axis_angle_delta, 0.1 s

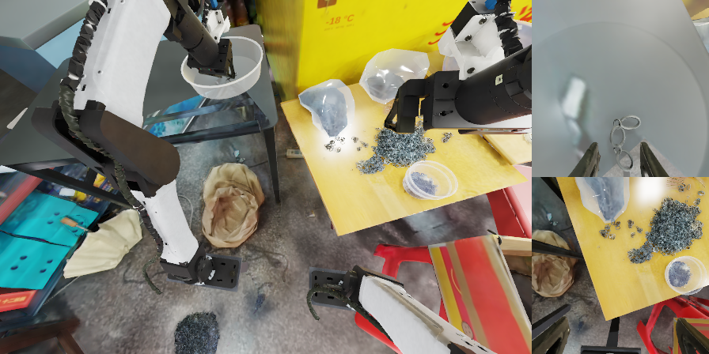R 271 -236 314, 47 2 -88, 2 -100 -1, 93. L 488 159 266, 48 -10 -87, -19 -98 1, 36. Camera 44 -36 548, 43 15 -89, 12 -99 -11

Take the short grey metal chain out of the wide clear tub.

left position: 0.5 0.0 -0.4; rotation: -0.12 -0.98 0.13 1.1; gripper: 3.5
